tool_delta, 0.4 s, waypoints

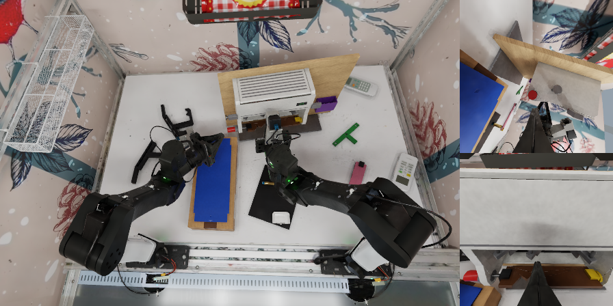R 63 679 392, -12 11 99, 99 0 12, 0. L -87 709 363, 70 21 69, -5 -94 33, 0. Camera 853, -7 92 39, 100 8 0

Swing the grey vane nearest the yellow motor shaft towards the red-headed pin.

R501502485499501501500
